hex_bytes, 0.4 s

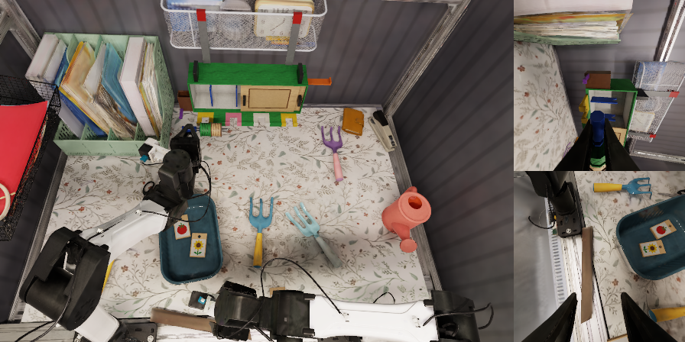R -49 775 40, -59 80 9, 19 3 98, 56. L -144 680 471, -2 12 99, 1 -99 12, 16. Camera 908, 5 89 46, 100 -5 0

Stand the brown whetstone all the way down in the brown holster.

7B86C68448527057A665B75F89B8C168D941868FFF
